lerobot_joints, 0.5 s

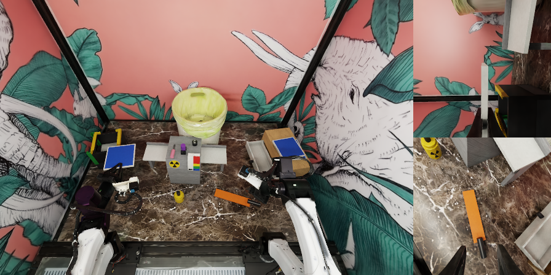R joints 1 52 53 -65 -24 -55, 204 -233 197, 41 41 -82, 84 -52 16, 37. L joints 15 35 8 26 25 91, 287 306 211, 98 -19 -3, -3 0 -100, 6. Camera -122 -35 904, 63 -3 -77, -1 -100 3
{"right_j1.pos": 0.8, "right_j2.pos": 52.2, "right_j3.pos": 53.5, "right_j4.pos": -65.0, "right_j5.pos": -24.0, "right_j6.pos": -55.0, "right_grip.pos": 39, "left_j1.pos": 15.4, "left_j2.pos": 35.4, "left_j3.pos": 8.0, "left_j4.pos": 26.2, "left_j5.pos": 25.1, "left_j6.pos": 90.9, "left_grip.pos": 6}

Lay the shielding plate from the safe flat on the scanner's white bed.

{"right_j1.pos": -20.5, "right_j2.pos": 59.6, "right_j3.pos": 43.2, "right_j4.pos": -64.7, "right_j5.pos": -34.0, "right_j6.pos": -94.1, "right_grip.pos": 38, "left_j1.pos": -9.3, "left_j2.pos": 34.0, "left_j3.pos": 16.9, "left_j4.pos": 17.7, "left_j5.pos": -3.3, "left_j6.pos": 90.5, "left_grip.pos": 0}
